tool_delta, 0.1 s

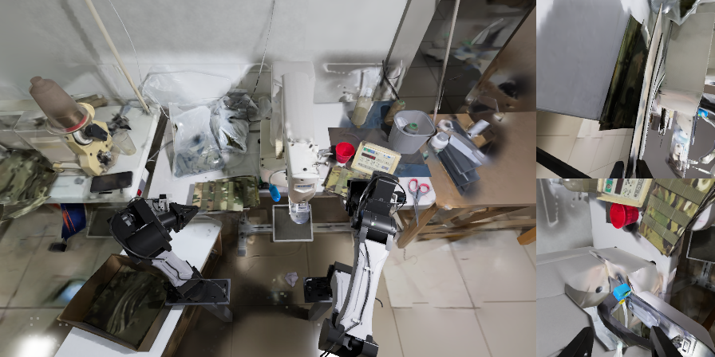R 234 711 425, 2 61 79, 0 79 -61, 46. L -299 929 467, 68 43 59, 31 -90 30, 11. Camera 985, -2 84 54, 100 3 0

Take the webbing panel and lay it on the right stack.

R483485461502498503501 L504551493499500501491
